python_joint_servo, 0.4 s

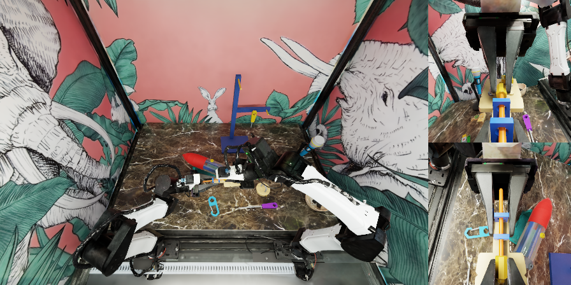R joints 50 80 88 -58 -19 -46, 193 2 294, 14 67 -73, 95 10 28, 11. L joints -24 73 20 73 60 0, 197 51 265, 6 -98 17, -95 -10 -28, 20. Camera -106 52 886, 62 0 -78, 0 -100 0
right.servo_j([0.873, 1.392, 1.528, -1.016, -0.337, -0.804])
right.gripper.move(0.011)
left.servo_j([-0.414, 1.266, 0.346, 1.266, 1.042, -0.004])
left.gripper.move(0.020)

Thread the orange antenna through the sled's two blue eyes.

right.servo_j([0.901, 1.417, 1.548, -0.994, -0.322, -0.784])
right.gripper.move(0.000)
left.servo_j([-0.414, 1.266, 0.346, 1.266, 1.041, -0.004])
left.gripper.move(0.000)
